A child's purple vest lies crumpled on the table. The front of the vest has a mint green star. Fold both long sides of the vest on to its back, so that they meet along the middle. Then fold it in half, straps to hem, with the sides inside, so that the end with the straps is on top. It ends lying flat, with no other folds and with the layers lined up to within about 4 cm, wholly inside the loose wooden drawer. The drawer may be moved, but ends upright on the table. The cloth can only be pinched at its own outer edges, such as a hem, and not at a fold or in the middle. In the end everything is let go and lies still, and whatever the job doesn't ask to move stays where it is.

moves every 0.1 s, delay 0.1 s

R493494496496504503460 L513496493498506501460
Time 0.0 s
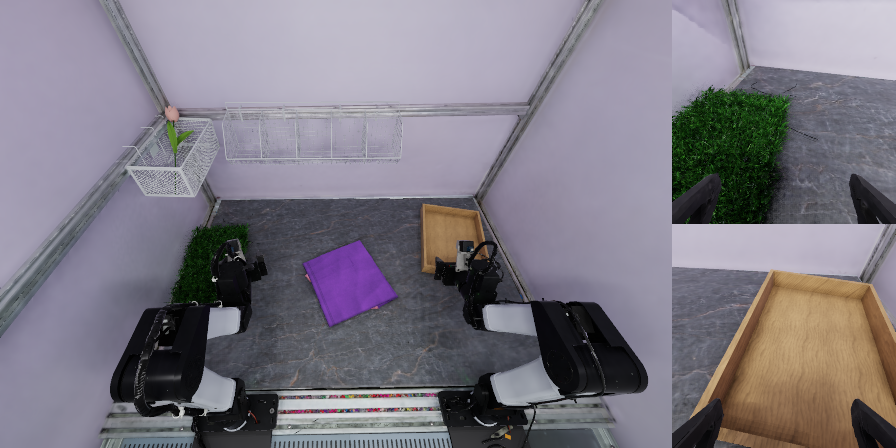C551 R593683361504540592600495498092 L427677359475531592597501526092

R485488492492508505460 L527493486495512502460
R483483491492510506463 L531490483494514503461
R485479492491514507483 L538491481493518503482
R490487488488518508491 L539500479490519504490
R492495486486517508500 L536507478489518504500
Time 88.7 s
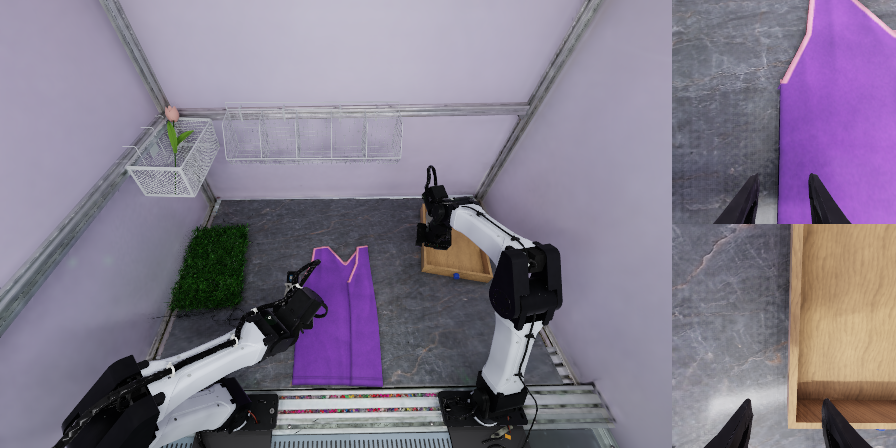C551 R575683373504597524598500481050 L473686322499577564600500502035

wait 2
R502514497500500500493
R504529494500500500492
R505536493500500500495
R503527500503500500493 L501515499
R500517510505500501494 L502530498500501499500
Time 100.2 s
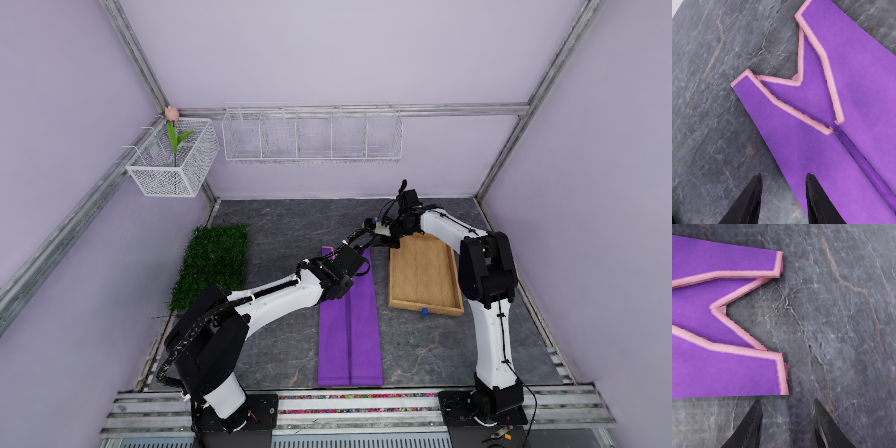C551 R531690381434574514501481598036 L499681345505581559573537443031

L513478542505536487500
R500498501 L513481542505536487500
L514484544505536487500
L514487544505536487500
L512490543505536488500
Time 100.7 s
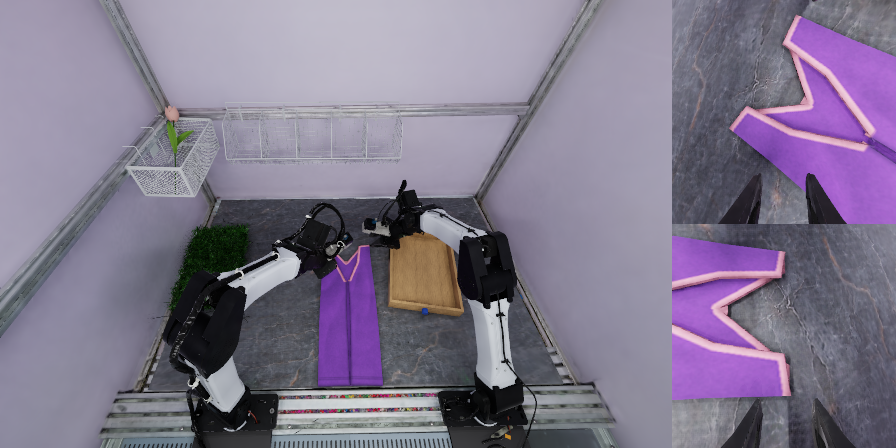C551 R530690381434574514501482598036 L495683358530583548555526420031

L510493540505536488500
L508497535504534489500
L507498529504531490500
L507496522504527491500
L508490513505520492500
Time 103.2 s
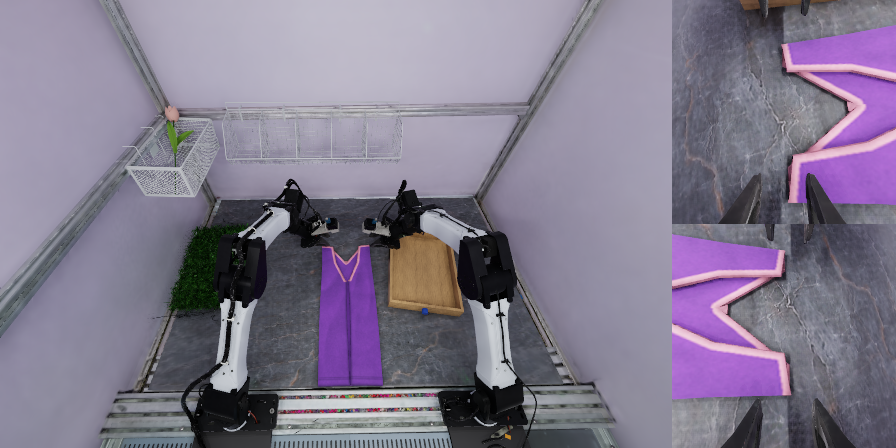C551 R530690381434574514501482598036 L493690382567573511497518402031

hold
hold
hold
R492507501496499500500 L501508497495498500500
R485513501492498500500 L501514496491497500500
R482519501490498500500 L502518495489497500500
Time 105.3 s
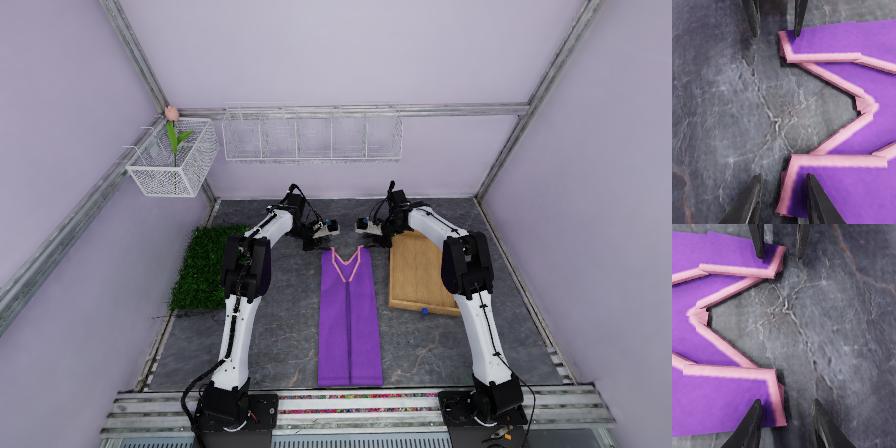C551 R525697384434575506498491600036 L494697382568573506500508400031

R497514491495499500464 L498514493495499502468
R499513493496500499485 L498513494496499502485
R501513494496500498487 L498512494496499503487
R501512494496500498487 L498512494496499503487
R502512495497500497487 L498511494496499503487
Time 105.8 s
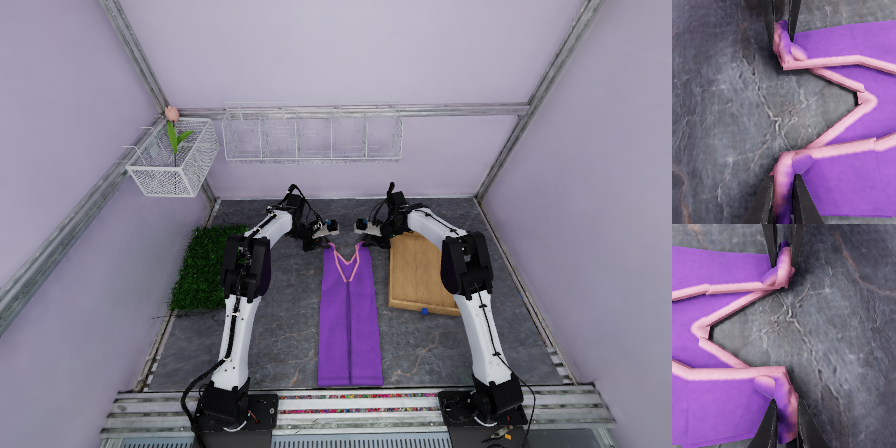C551 R524697383432573504498492600014 L494697382569573507502507400013

R502511496497500497490 L498511495497500503490
R502511496497500497490 L498510496498500503490
R502511496497500497490 L498510496498500503490
R502510496497500497490 L498510496498500503490
R502510496498500497490 L498510496498500503490
R502511496498500497490 L498510496498500503490
R502510496498500497490 L498510496498500503490
R503511496498501497490 L498510496498500503490
R503511496498501497490 L498510496498500503490
R503511496497501497490 L498510496498500502490
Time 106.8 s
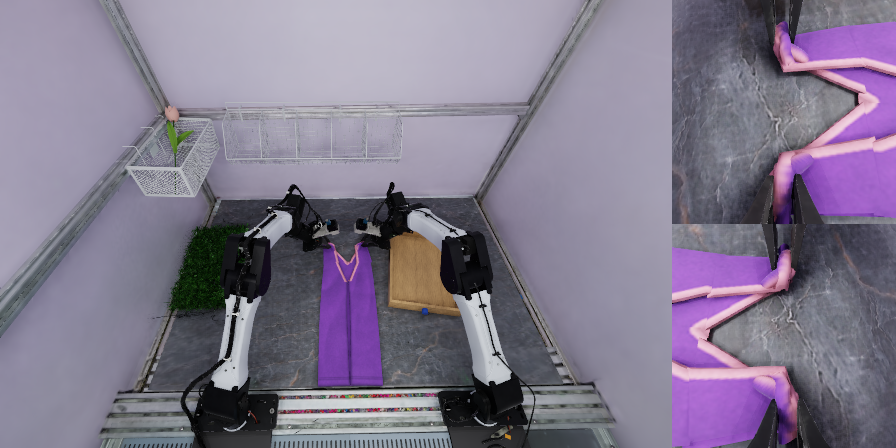C551 R523697383431572504498492600014 L494697382569572506502507400013

R503510496497500496490 L498510496498500502490
R503510496498500496490 L498510496498500503490
R503510496498500496490 L498509496498500503490
R503510496498500496490 L498509495498500503490
R503487491504499495490 L498486491504499504490
R504464486510498495490 L498463486509497505490
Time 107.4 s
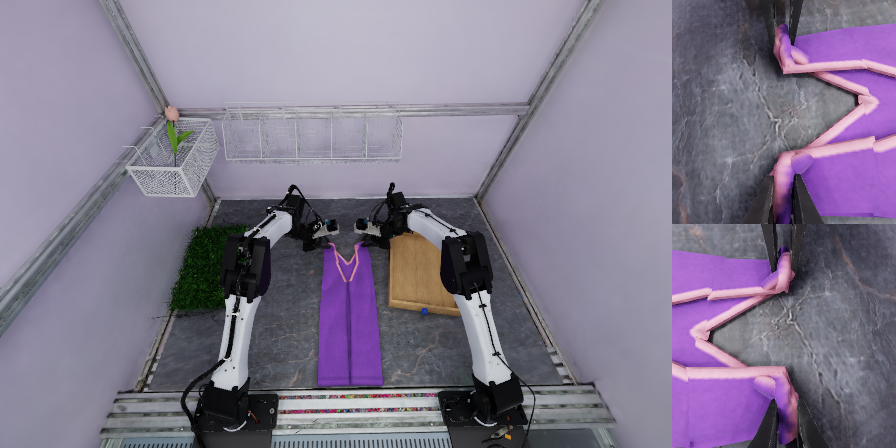C551 R523697383430571504498492600014 L494697382570572507502507400013

R504442480516498495490 L498442481515497506490
R503422477520498495490 L500421481520497505490
R500423493521498499490 L503423498522498501490
R499429509520498503490 L503432513521499497490
R500424509524500504490 L503430511524500496490
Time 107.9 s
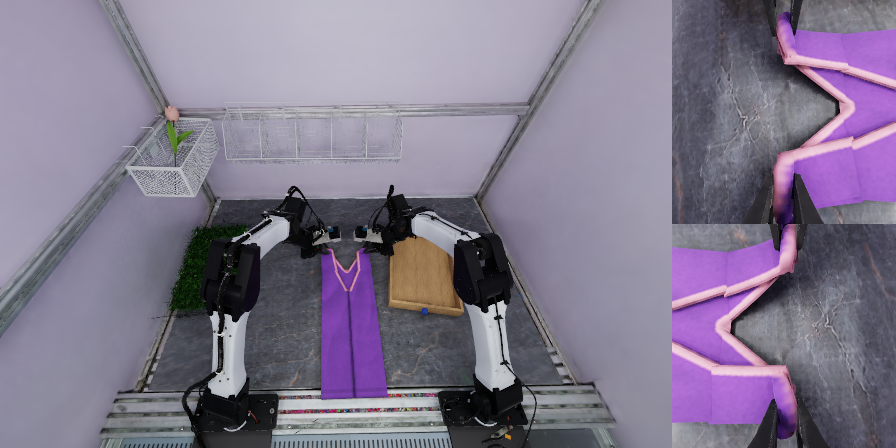C551 R524689372437577506495488599014 L493687371562577513504514401012

R502416499528500504490 L502424499527501497490
R501417500527500505490 L502425499526501497490
R497420509526500506490 L505426509525501496490
R496416509529500507490 L506422508528502495490
R500415497530501505490 L504419496530502497490
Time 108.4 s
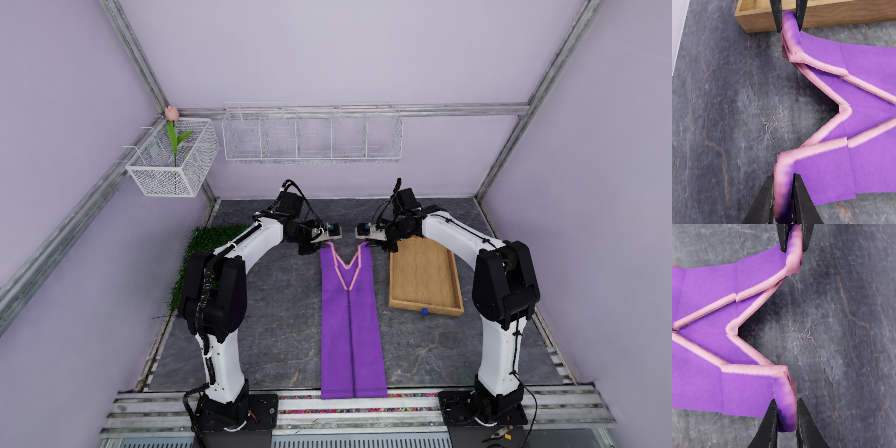C551 R524677369437575517494473596014 L493676368561575525504529405012

R500421495526500505490 L503425495527503497490
R497424504524500506490 L505429503525503496490
R498417504527501507490 L505423503528503496490
R501412494530502505490 L503418493530503497490
R501416493527501505490 L502422492528503497490
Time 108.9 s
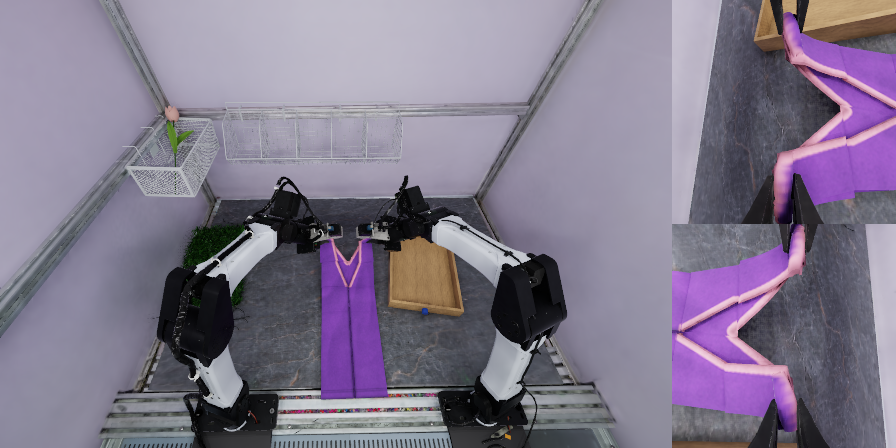C551 R525666365437573528494460591014 L493665364561571536502543410012

R500421500524500507490 L504427499525503496490
R501417498526501507490 L503424496527503496490
R503412489528502505490 L502419487529504497490
R503415488527502505490 L502422487527504496490
R502422493524501507490 L502427494525503495490
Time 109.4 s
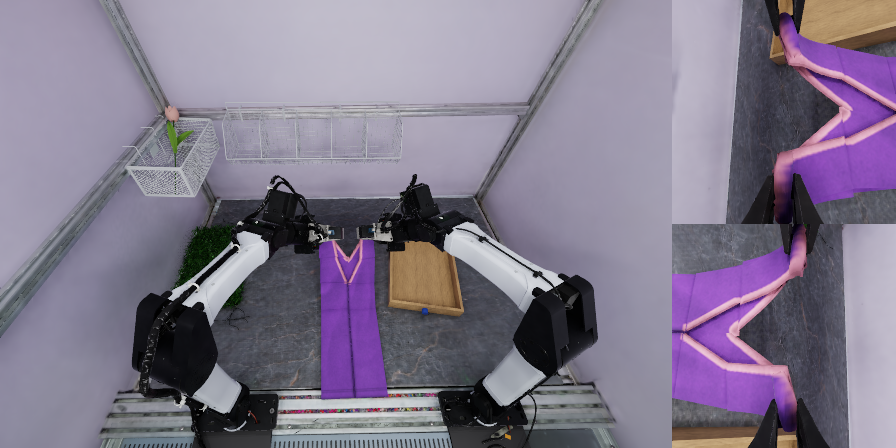C551 R524652359438568539494446584014 L494651359561565546499558419012

R504420491525502506490 L501425491526503495490
R505416484527503505490 L501419484529504497490
R504420484525502505490 L501422484527504496490
R506426489522501507490 L500429489524503496490
R509421488524502506490 L499425487526503496490
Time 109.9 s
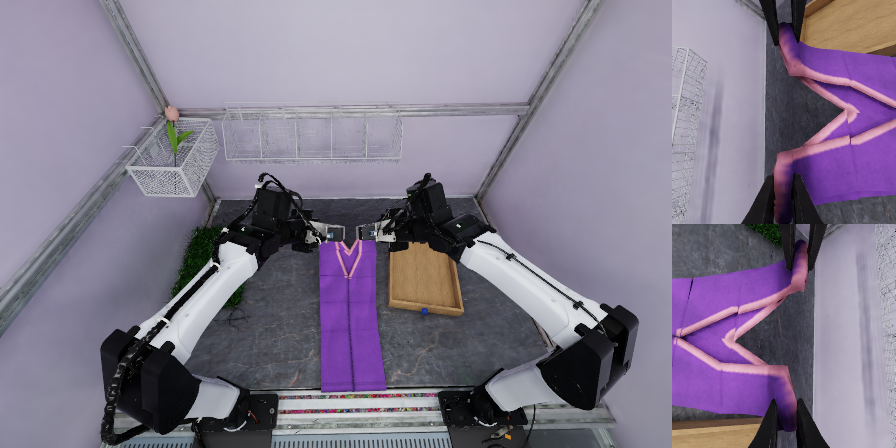C551 R522637353437560549494433574014 L494637354563556554498571430012

R508412482527503505490 L500415482530503496490
R507414483526502506490 L500417482528503496490
R508419487523502508490 L499424486525503495490
R511409488525503508490 L497417487526502495490
R510422491521503507490 L498428490523502495490
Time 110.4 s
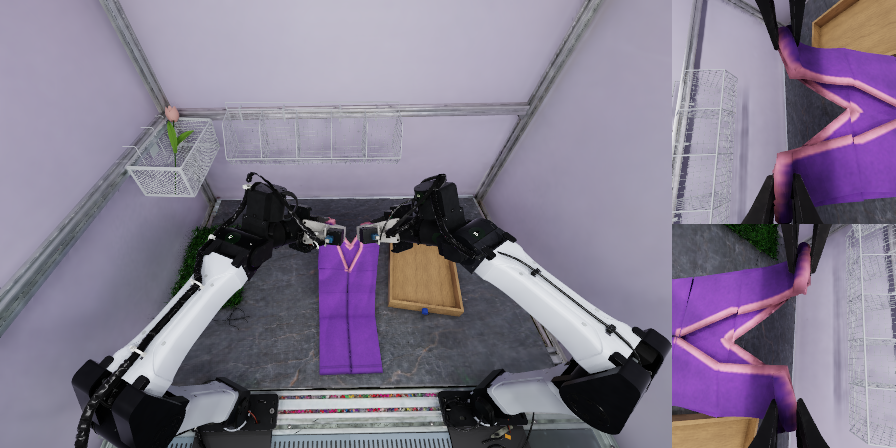C551 R522627349438554557494425566014 L495626350564548560495580440012

R509427490520502507490 L498433490521502495490
R511414484523502507490 L497419483524503494490
R512420485521502507490 L497424484523503494490
R511423486520501508490 L497427485522502494490
R514412483523502509490 L496417479524503494490
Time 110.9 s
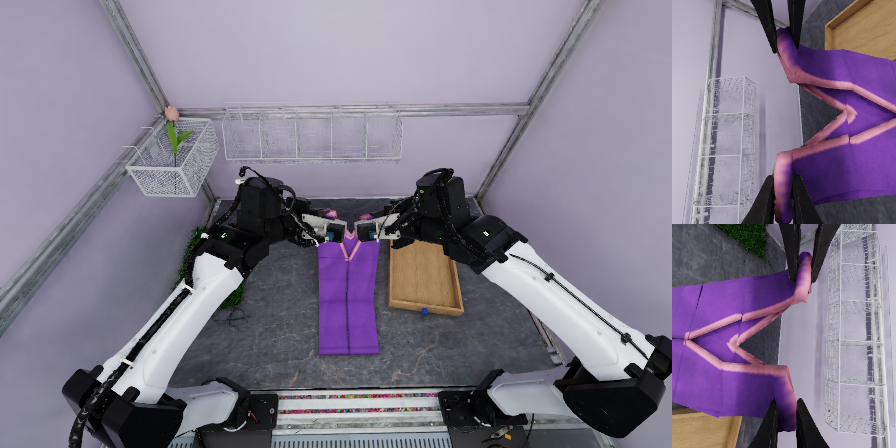C551 R521619347440551561493420559014 L495618350565543563495585447012

R514421484521502508490 L496424482522502495490
R512426486520501508490 L496430484521502495490
R514414481522502508490 L495421479523502495490
R515422483520502508490 L494429480521502495490
R514425484519501509490 L494432481520502494490
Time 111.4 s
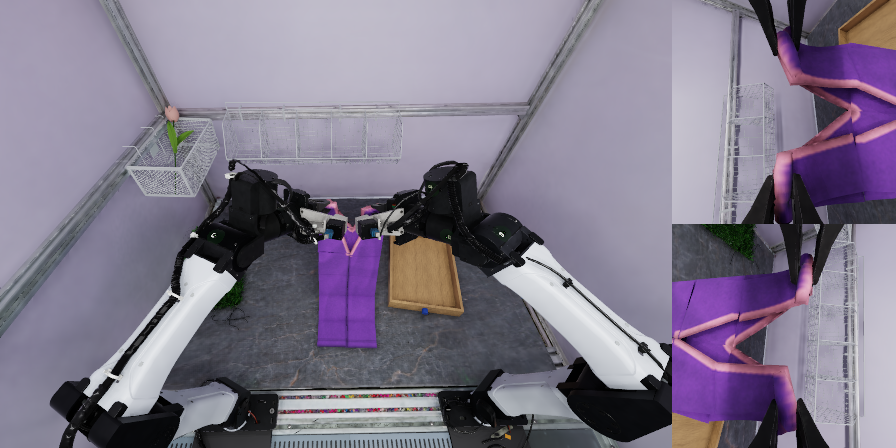C551 R520608345440545566492414551014 L496608347566537566494590456012

R516419482522502508490 L493421477524503494490
R516427483520502507490 L494428478522502495490
R515428484519502509490 L494431479521502494490
R517419481522503509490 L493421475524502494490
R517428483519503508490 L492430477521502495490
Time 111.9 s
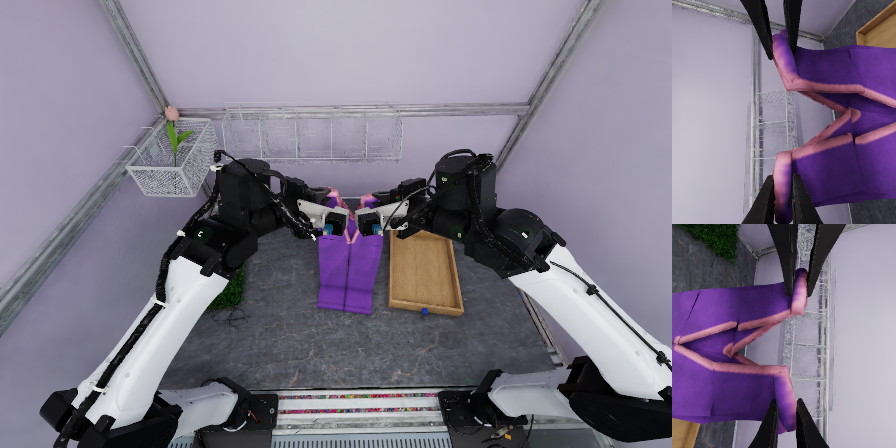C551 R520598342440538570492410543013 L496598346567530568494593465012

R517430484518502509490 L492432478521502494490
R524424481521503508490 L498425475522503494490
R530416476524504507490 L504413471525504495490
R528419477523503508490 L503415472524503494490
R526430481520503509490 L496432476521502494490
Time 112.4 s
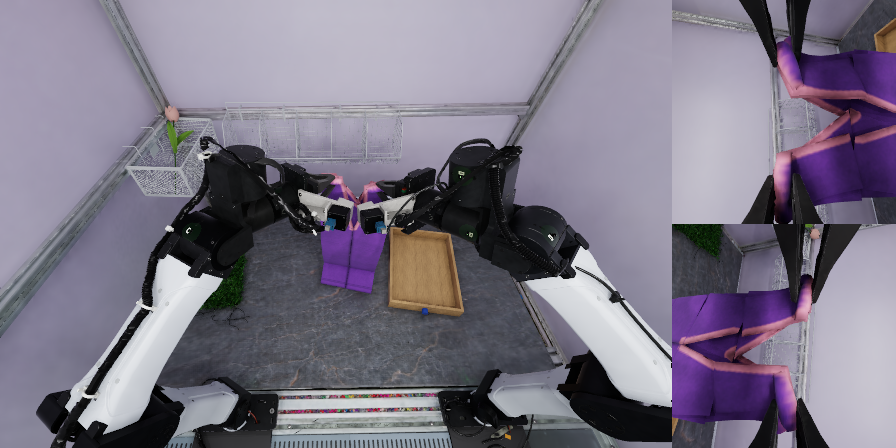C551 R520586339440530574492405532013 L499584343570521568494597477012

R537442483517503508490 L502448479516500495490
R548440480517503508490 L514447479516501495490
R546441479517503508490 L512446480516501495490
R537443479516502509490 L502449480515502494490
R537442478516501509490 L502446479515501493490
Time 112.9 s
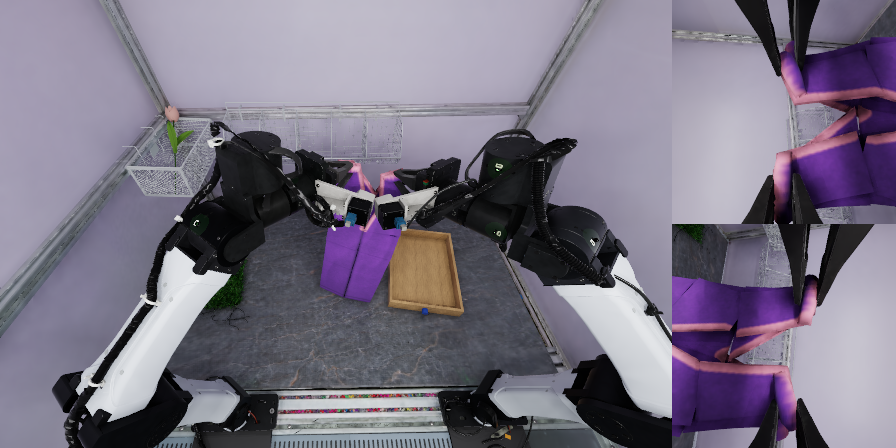C551 R528580338443525578491404525013 L507578341571517568492598483011

R535445480515501509490 L500446479515501493490
R547444476516501509490 L513446478515501492490
R554448472517501509490 L522450475515503492490
R547451473516500509490 L515453477514502492490
R546454470516499509490 L516453479514502491490
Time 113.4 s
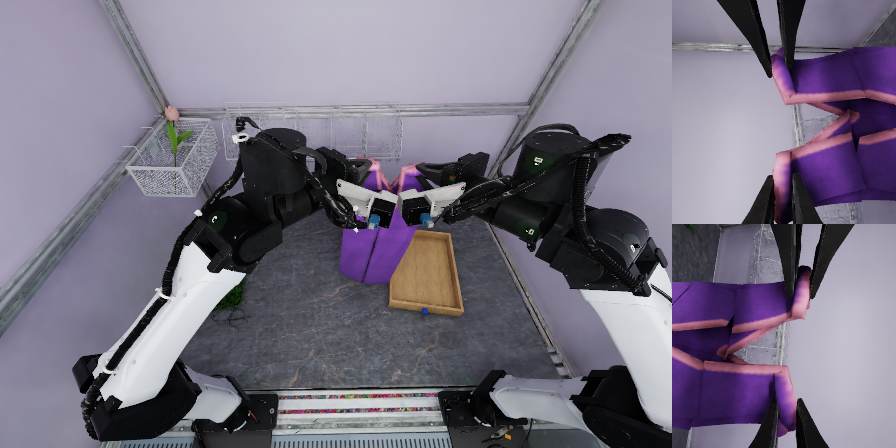C551 R538576337445523581492403522013 L517576338573517566490599486011

R533456471515497508490 L502449485514499490490
R540460471515498507490 L508445484515499489490
R546459468515498506490 L516446482515500488490
R553460465516499505490 L523447481514500488490
R539459462516497505490 L513449485513500488490
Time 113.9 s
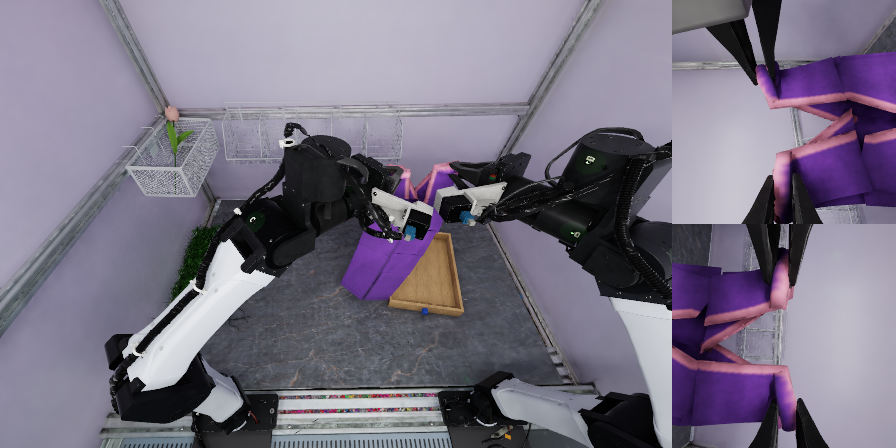C551 R553575337448520583496402521013 L530577335574517565488599488011

R532463459516494504490 L511449487513499488490
R531467460516493502490 L512449487513499487490
R538470462515495501490 L517447486513499486490
R523469461516493500490 L513449486512500487490
R510470459516491498490 L507450489511499487490
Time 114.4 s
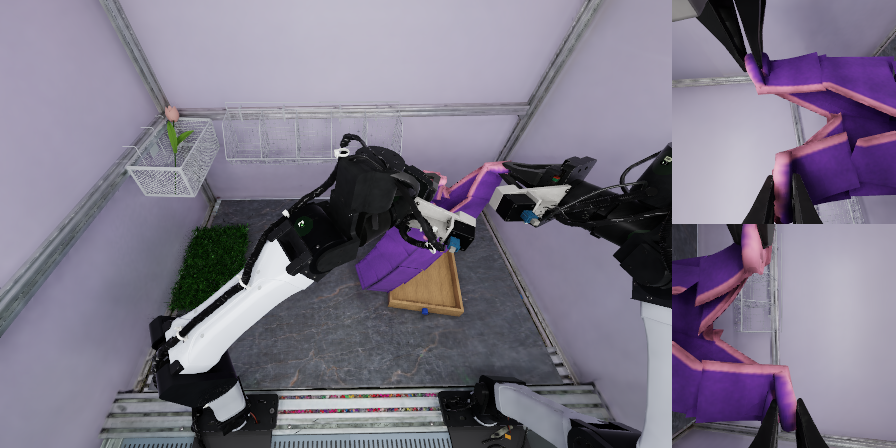C551 R574574336453516587503402520013 L545579333576516563487599492011

R503472460516490497490 L501449491510499487490
R505471462516493496490 L499447490510499486490
R502472464516494495490 L498448489510500486490
R497472466516494494490 L495450490510500487490
R494474468515494493490 L493450491510500487490
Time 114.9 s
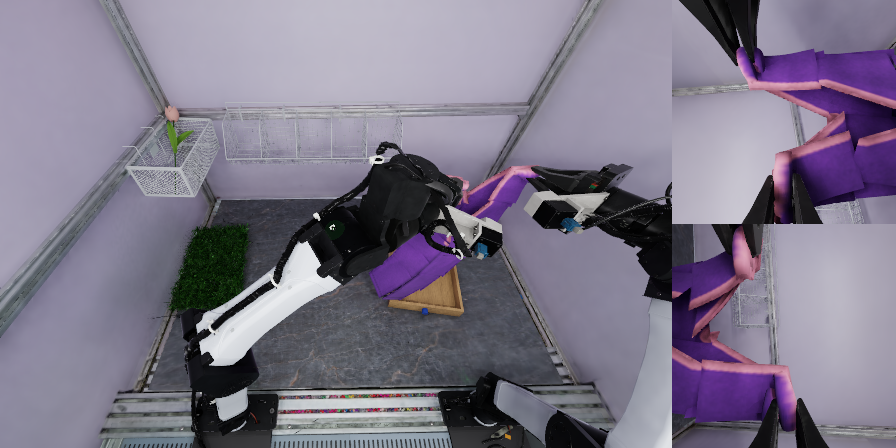C551 R582574333450513586507402519013 L553580332576515563486599493011

R493473469515495493490 L492448492509500486490
R492473470515496492490 L491448491509500486490
R493475472514497492490 L491448491509500486490
R494476474514497492490 L491449491509500487490
R492477475513497492490 L489448492509500487490
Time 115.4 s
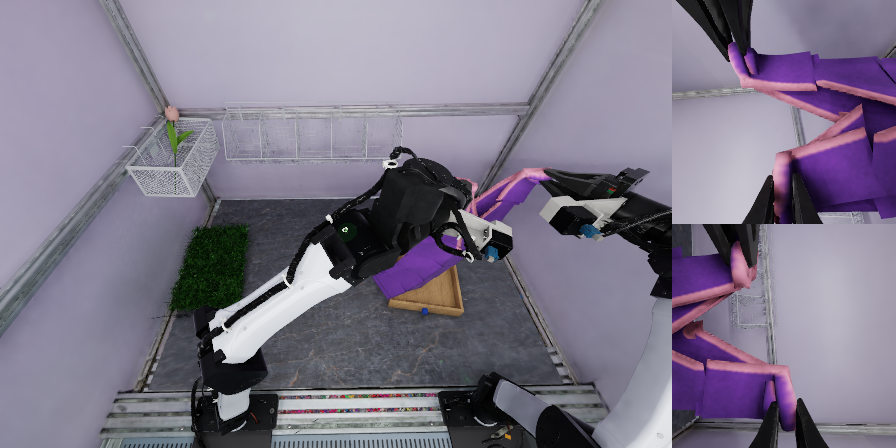C551 R586573330448510585508402517013 L558581332576514563486599494011

R489478476513497492490 L486448492508500487490
R486477477513497492490 L483449492508500487490
R486477477513498492490 L482449492508500487490
R486476477513499491490 L482449491508500487490
R486475477513499491490 L482450491508500487490
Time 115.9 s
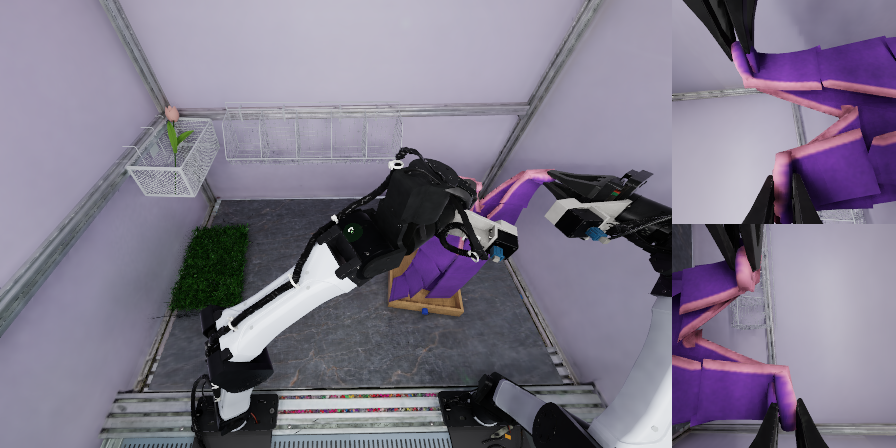C551 R587574330446509584509402516013 L559581332576513564487599495011

R486477478511499492490 L482452491507500488490
R490482483509499494490 L483458492506500490490
R495489491505500496490 L485466493505500492490
R500497499 L490480495503500495490
R502501503 L497495498
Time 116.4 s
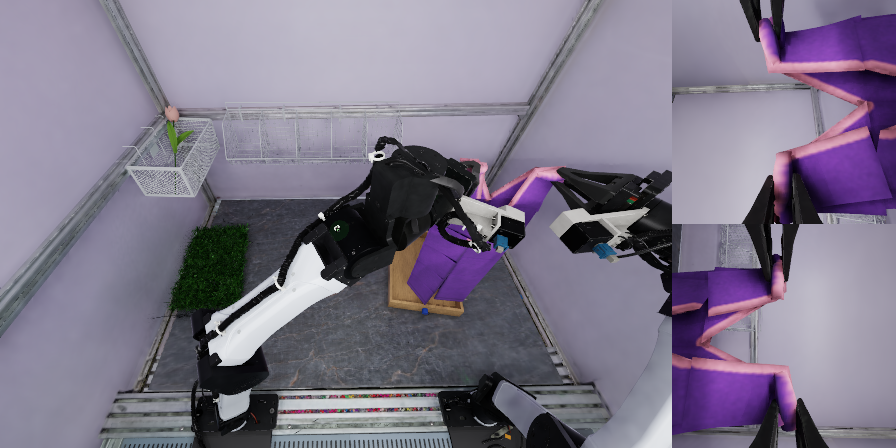C551 R583567323446503584500400504013 L555568330577501564498600502011

R502503502 L503507502
R502504503 L506513503498500503490
R502504503 L507514503498500504490
R502504503 L506513503498500503490
R502503502 L506512503498500503490
